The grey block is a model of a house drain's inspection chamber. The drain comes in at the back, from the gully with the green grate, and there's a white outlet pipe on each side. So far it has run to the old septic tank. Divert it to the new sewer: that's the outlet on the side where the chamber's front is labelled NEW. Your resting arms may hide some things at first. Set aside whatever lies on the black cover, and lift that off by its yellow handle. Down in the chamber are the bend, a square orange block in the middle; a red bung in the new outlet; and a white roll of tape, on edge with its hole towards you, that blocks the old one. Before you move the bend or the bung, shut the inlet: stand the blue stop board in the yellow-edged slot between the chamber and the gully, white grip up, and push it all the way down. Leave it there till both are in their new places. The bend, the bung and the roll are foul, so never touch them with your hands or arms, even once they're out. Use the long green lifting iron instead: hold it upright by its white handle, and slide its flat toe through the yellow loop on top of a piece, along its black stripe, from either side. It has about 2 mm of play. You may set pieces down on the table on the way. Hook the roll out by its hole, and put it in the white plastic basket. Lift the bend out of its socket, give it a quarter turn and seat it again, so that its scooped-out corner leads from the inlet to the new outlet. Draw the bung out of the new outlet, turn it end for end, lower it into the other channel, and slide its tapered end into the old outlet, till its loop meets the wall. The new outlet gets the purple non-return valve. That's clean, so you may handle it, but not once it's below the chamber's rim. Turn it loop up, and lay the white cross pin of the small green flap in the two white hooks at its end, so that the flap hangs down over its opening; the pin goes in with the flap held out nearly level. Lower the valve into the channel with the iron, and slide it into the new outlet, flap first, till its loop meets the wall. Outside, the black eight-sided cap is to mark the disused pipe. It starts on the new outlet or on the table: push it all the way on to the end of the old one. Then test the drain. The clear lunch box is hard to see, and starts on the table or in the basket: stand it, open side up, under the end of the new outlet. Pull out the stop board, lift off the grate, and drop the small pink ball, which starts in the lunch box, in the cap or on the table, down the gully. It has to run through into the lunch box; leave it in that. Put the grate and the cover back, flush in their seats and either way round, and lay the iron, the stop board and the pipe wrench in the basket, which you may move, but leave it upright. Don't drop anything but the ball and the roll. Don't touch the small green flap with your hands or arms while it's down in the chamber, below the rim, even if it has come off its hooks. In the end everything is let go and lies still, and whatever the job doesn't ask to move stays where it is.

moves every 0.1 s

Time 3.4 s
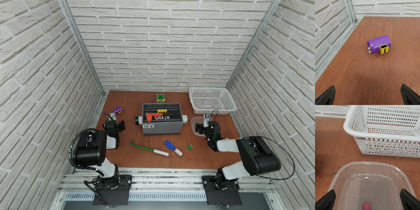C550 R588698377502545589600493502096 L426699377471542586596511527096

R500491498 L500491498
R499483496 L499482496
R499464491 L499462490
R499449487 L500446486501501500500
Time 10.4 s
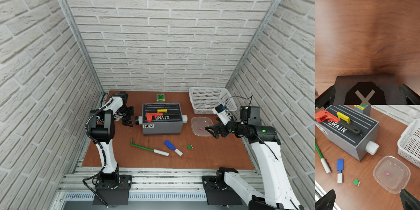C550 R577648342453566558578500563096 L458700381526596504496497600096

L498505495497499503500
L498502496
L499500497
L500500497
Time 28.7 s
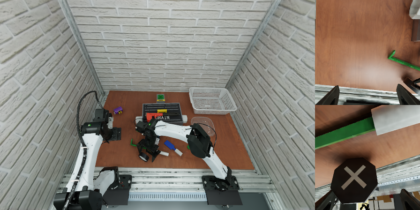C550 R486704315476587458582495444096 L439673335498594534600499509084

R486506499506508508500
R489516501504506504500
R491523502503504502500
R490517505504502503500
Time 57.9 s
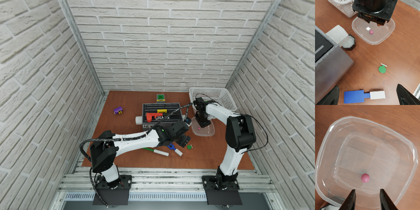C550 R587703372525596510535501406037 L543675339553571547567499426084

R492535502
R492531503
R494525504
R497524504
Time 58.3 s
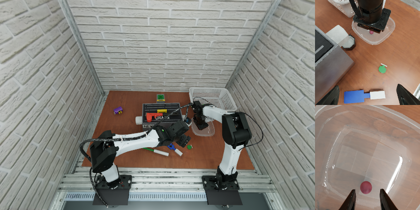C550 R586711373526596509534500406037 L543675339553571547567499426084

R497521501
R497519500
R497513500
R497509500
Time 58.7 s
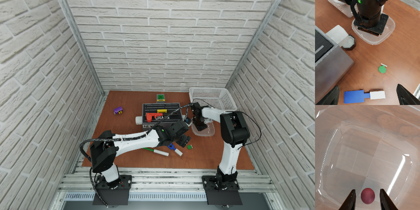C550 R586715373525596510534501406037 L543675339553571547567499426084

R498507498
R498506497
R498506496
R498505497
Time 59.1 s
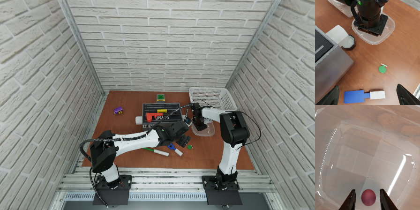C550 R586716373525596510534501406037 L543675339553571547567499426084

R498504498
R498502499
R498501499
R498500499
R498500499
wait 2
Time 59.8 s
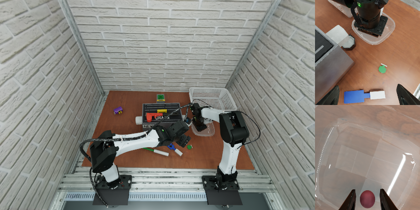C550 R586717373526596510534500406037 L543675339553571547567499426084

R499500499500499500476
R499500499500500500476
R499500500500500501487
R499500500500500501494
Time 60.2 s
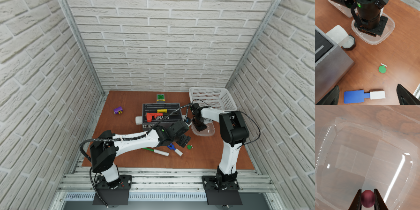C550 R586717373526596509534500406019 L543675339553571547567499426084

R499500500500500501494
R499500500500500501494
R499500500500500501504
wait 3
R497483503502499501500
R494466505504499501500
R494451503504499501500
R495438502505500499500
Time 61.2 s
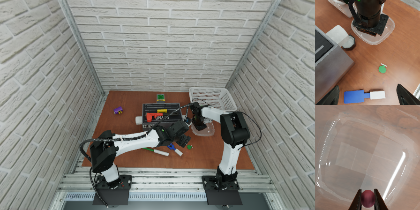C550 R583712372522597510535501406019 L543675339553571547567499426084

R500442492504500498500
R503454478501501497500
R506465468499501496500
R506471465498501496500
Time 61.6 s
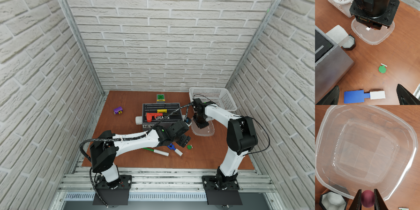C550 R582699368521597512535504406019 L543675339553571547567499426084

R506476464499501496500
R506478465500501497500
R507482464500501497500
R508485464500501497500
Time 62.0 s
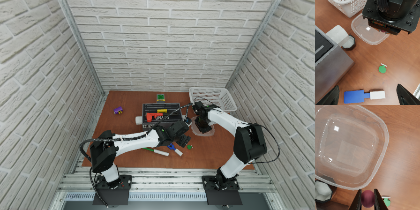C550 R582695357521597511535503406019 L543675339553571547567499426084

R508490465500501497500
R508494465500501496500
R508497466500502496500
R509499468501502497500
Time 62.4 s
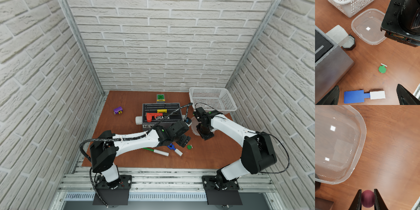C550 R582696345522597510535502406019 L543675339553571547567499426084

R510501469501502497500
R511501471502501497500
R510502471502501497500
R511502470501501496500
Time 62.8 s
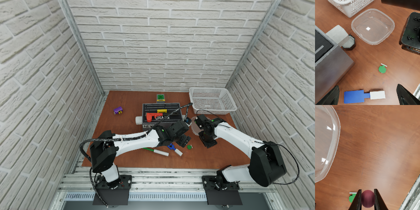C550 R584698334522597509535500406019 L543675339553571547567499426084

R510509478502501497500
R510516486504502497500
R510525495503502497500
R509529503503501497500
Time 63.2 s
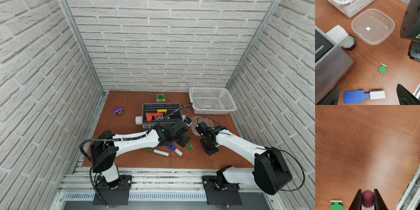C550 R586706326523597507534498406019 L543675339553571547567499426084

R506524510504500498500
R505520512504500498500
R505514512504500498500
R505512511504499498500
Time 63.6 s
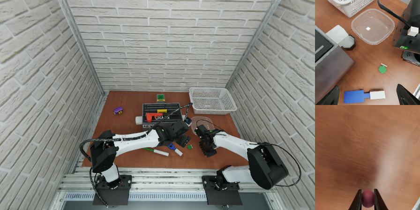C550 R587714327523597507533499406019 L543675339553571547567499426084

R505511509503499497500
R505510507502499497500
R505505507502499497500
R505501506502499497500
